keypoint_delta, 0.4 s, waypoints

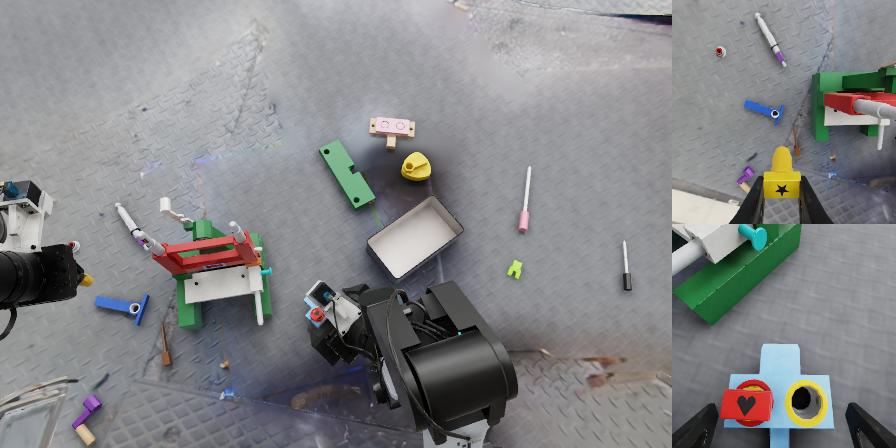R -10 844 151, -54 70 47, 65 0 76, 93. L -365 609 159, -2 96 27, 99 -2 15, 25. Camera 875, 0 93 36, 100 0 0

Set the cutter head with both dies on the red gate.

R497504500502502505507501501 L500500500475501496525500504
